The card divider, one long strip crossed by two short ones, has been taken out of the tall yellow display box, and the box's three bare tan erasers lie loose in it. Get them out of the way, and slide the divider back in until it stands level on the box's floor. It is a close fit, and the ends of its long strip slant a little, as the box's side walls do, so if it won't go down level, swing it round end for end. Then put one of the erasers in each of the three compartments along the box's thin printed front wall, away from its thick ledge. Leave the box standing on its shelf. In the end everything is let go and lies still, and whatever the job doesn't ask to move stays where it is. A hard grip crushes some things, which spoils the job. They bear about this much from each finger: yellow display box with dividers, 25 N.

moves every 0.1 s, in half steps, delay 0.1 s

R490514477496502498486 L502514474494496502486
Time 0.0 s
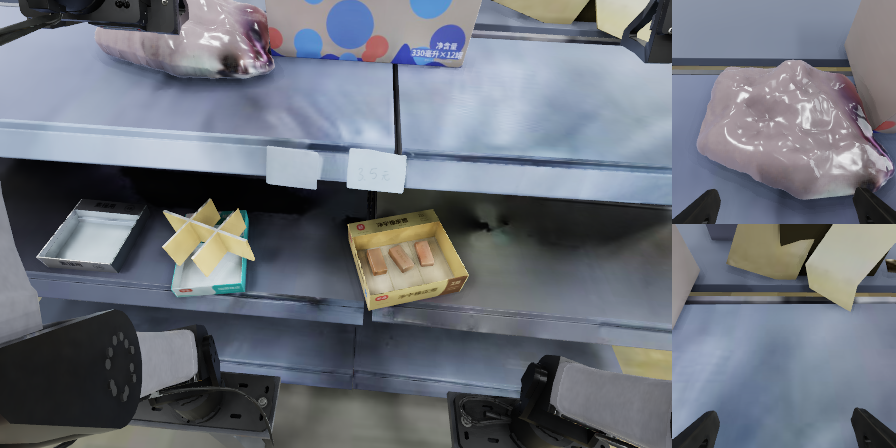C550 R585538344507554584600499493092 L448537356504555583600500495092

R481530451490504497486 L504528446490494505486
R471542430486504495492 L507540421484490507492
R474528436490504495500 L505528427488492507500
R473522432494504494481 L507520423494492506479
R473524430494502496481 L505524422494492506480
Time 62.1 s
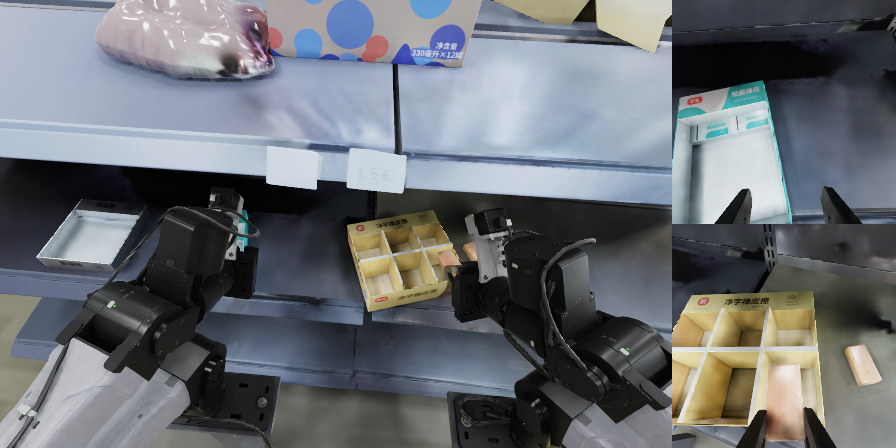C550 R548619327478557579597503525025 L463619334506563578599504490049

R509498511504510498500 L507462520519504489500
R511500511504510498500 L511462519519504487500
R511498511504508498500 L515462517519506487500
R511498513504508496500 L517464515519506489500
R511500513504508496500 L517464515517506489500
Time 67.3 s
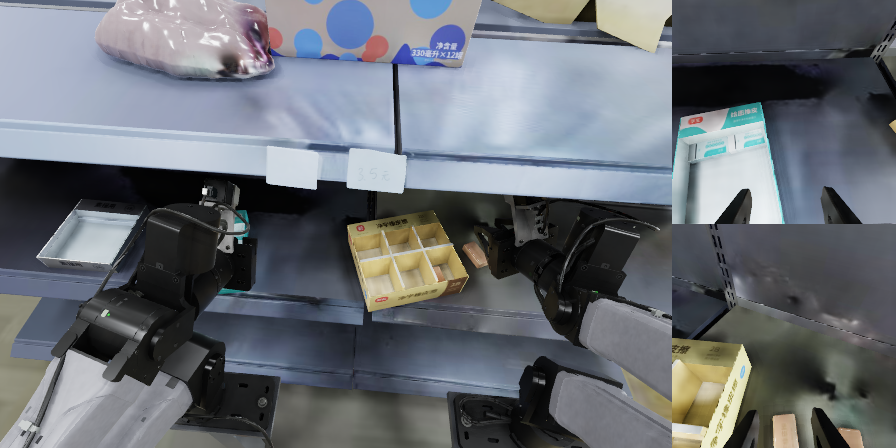C550 R567620349473540588594492532037 L464614336510555583599500488049

R498510502519472489500
R506530498509478491500
R502536494502482496500
R493522492502484498500
R494516494502486500500
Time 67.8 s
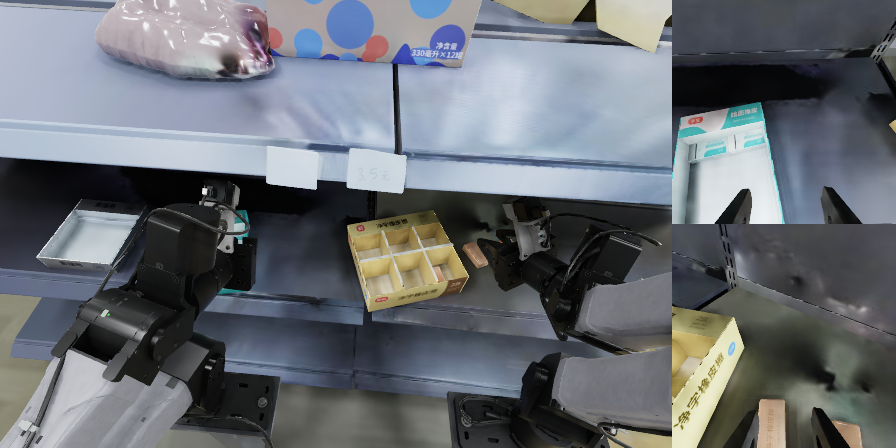C550 R570627349467540586591489540037 L464614336510555583599500488049

R494520494498488504500
R492514495498490504500
R490512495498490504500
R490508497498492504500
R490512495496492506500
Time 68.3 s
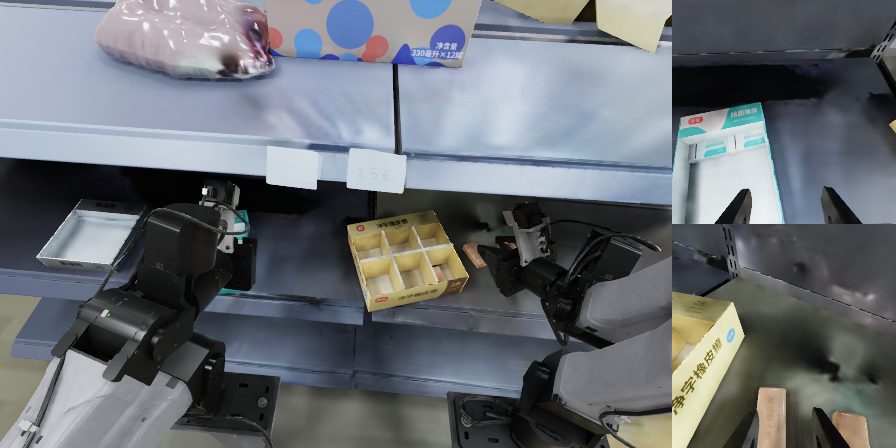C550 R571631348465542584591491542037 L464614336510555583599500488049

R490514497496494504500
R490516499494496500500
R490514501496496498500
R492512501
R490510501
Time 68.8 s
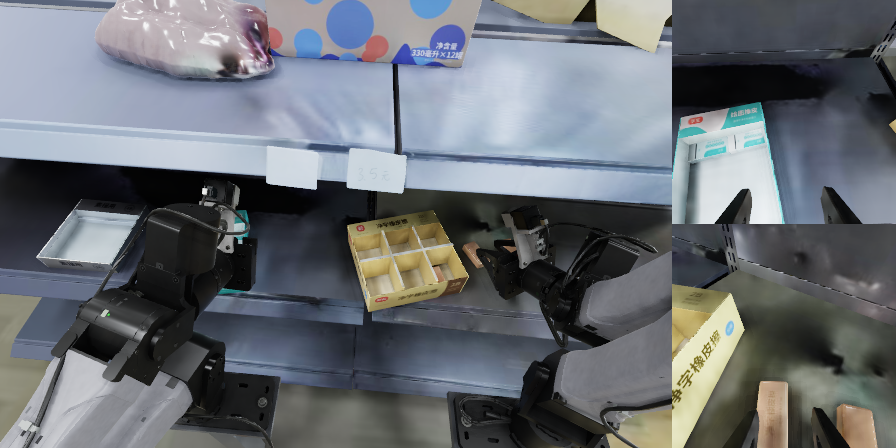C550 R571633347466544583591493541037 L464614336510555583599500488049

R490508501
R490506499
R490506499
R490506499
R492506499
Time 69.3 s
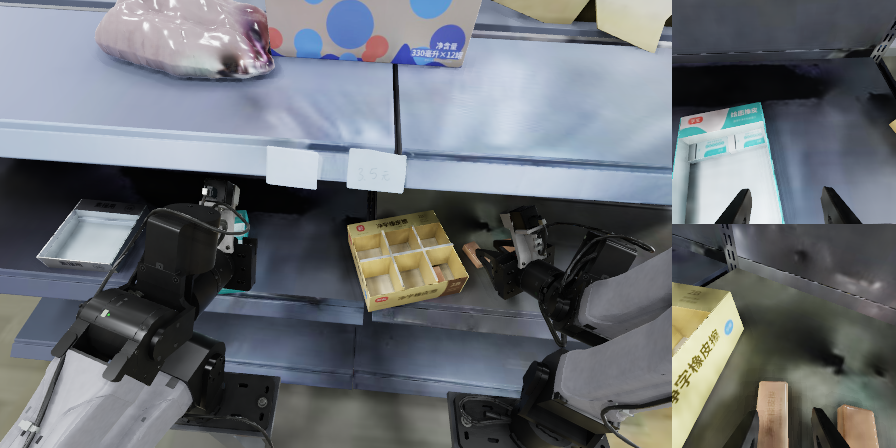C550 R571633348466544583591493542037 L464614336510555583599500488049

R496504498
hold
hold
hold
R496518494492498507500
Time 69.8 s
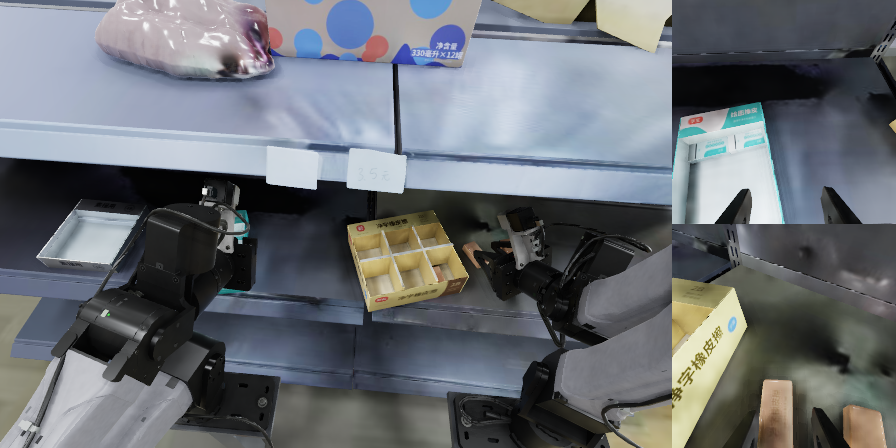C550 R570634347465545582590493543037 L464614336510555583599500488049

R493538490483498511500
R491540491483498511500
R494526494487498509500
R500502504498498504500
R502496506
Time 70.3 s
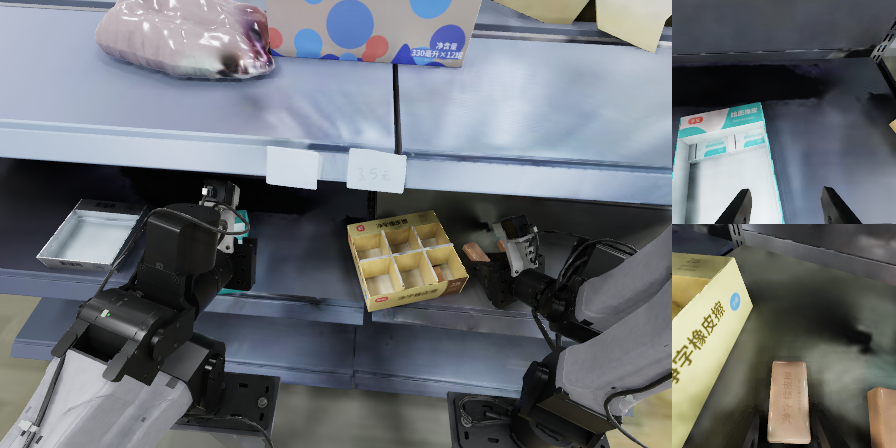C550 R569640345462550578590501543037 L464614336510555583599500488049

R502496506500500502479
R502498506500500502479
R502496506500500502488
R502496506500500502492
R502498506498500502492
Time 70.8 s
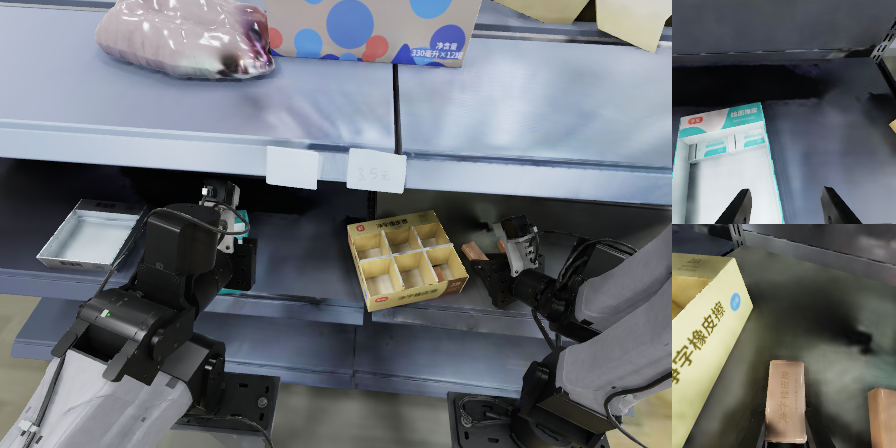C550 R569640345462550578590501544025 L464614336510555583599500488049

R502498506498500502492
R498486496504502500490
R493476482508502495490
R495458490504510496490
R498450500498516496490
R494446504490524501490
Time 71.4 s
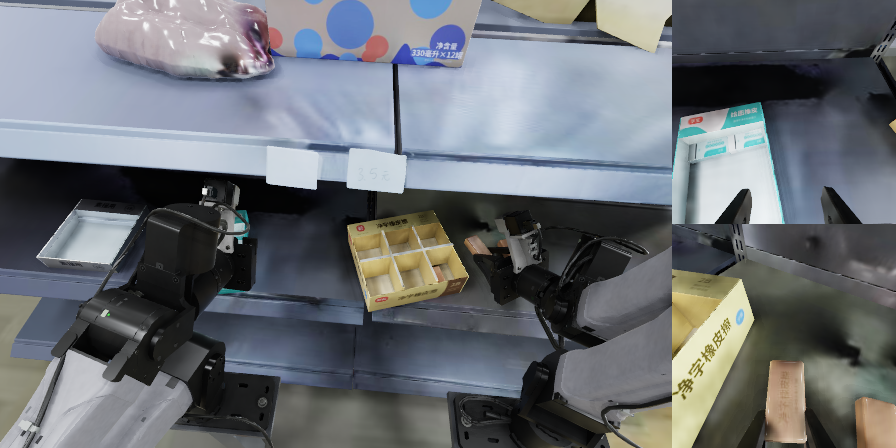C550 R569634346464546581590494543025 L464614336510555583599500488049

R492448503484530505490
R482446495486532507490
R473448488486534507490
R464468472485534509490
R464480466485534509490
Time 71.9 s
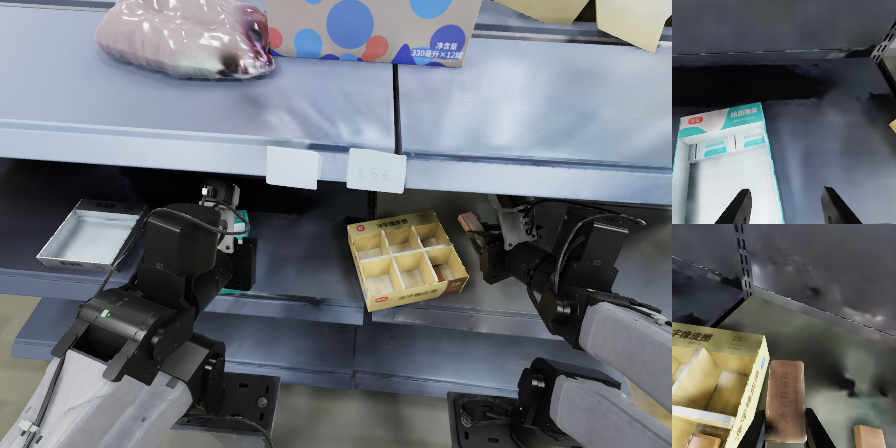C550 R560619346470545584593493537025 L464614336510555583599500488049

R469492460485536509490
R475494458486536507490
R481496459484538505490
R487494461482540503490
R485490463478542503490
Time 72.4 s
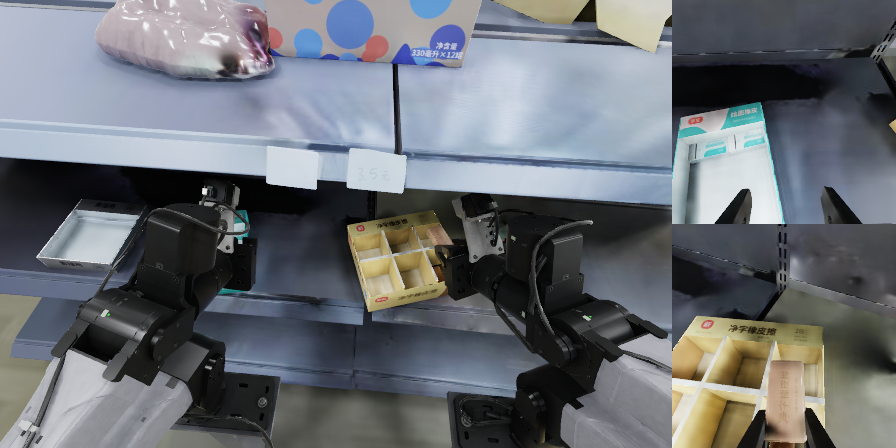C550 R544618336471552580594499535025 L464614336510555583599500488049

R486484467480542505490
R503488482484540505490
R507488491486536503490
R506484500488530501490
R490478499490522501490
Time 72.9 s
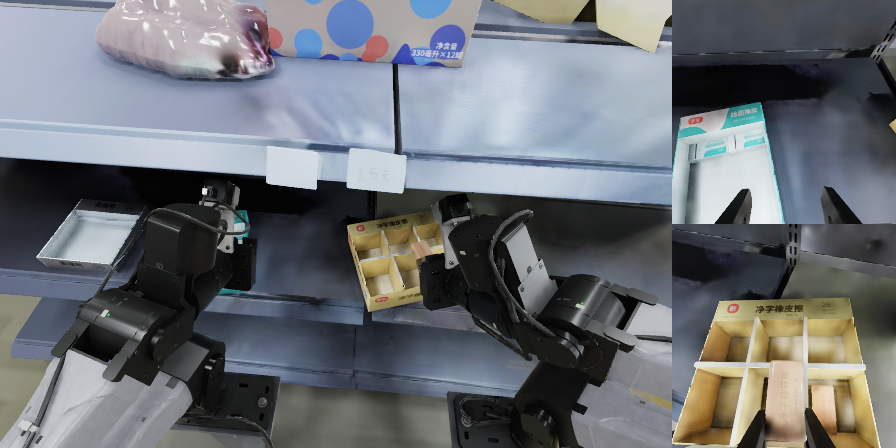C550 R537618329478564573597505526025 L464614336510555583599500488049

R492480501494518502490
R502490502498518502490
R512500505500516500490
R513502507502514500490
R511502509504514500490
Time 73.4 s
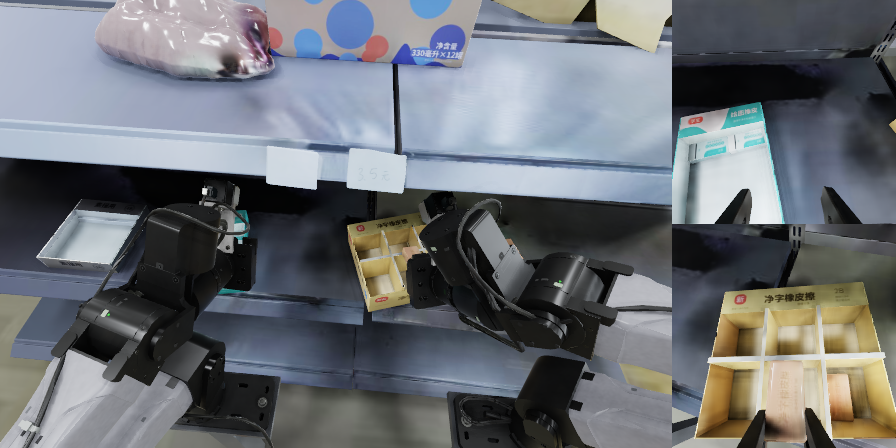C550 R533618327480570568597506522025 L464614336510555583599500488049

R511504509504512500490
R509508509506512500490
R509504509506512500490
R509500511508510499490
R511496511508510501490
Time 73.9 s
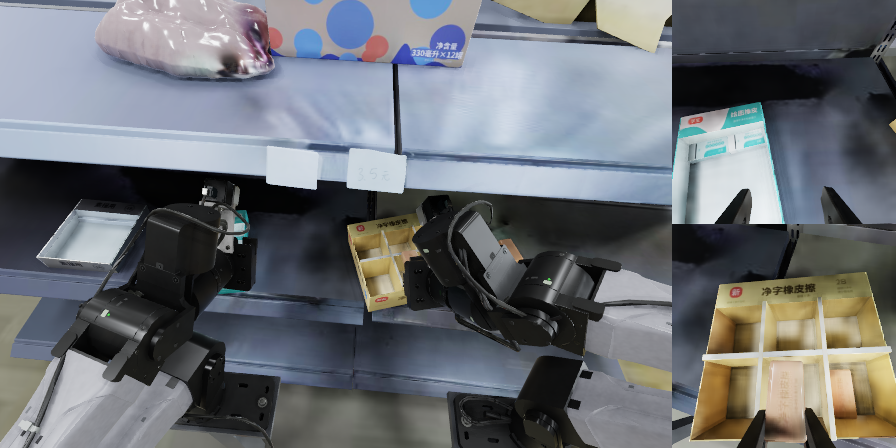C550 R533620327482572567598506520025 L464614336510555583599500488049

R511494511510510501490
R513494511510510501490
R513494511510510501490
R511496509508510501490
R507494508506506502490
